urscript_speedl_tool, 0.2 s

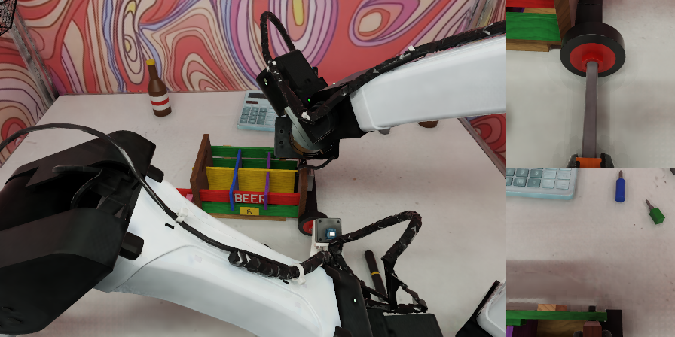R 81 384 482, 5 70 71, 100 0 -8, 10. L 87 466 267, 7 52 85, 100 -1 -7, 14. Camera 495, -2 68 74, 100 3 0

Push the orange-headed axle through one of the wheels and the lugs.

speedl(in_tool([0.001, 0.001, 0.001, 0.00, -0.01, 0.00]), a=5) # right
rq_move(255) # right
speedl(in_tool([0.004, -0.004, 0.012, 0.03, -0.02, -0.02]), a=5) # left
rq_move(255) # left
